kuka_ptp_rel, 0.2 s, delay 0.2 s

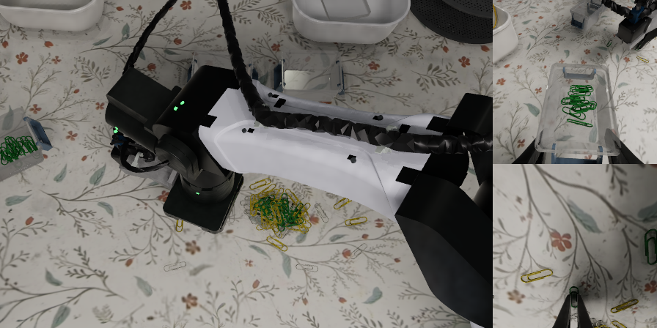R joints 57 119 85 -57 0 -12, 213 12 14, -1 -1 -100, 93 -38 0, 6. L joints 27 77 34 -41 54 82, 241 275 76, 43 -69 -58, -85 -53 1, 56. Camera 3 3 704, 36 -5 -93, -1 -100 5

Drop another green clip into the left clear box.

R: PTP_REL {A1 -2.19, A2 -5.98, A3 5.00, A4 -2.48, A5 -8.03, A6 4.01}
R: GRIP(0.0)
L: PTP_REL {A1 -1.24, A2 -0.28, A3 -0.27, A4 1.08, A5 -0.12, A6 -1.20}
L: GRIP(14.2)
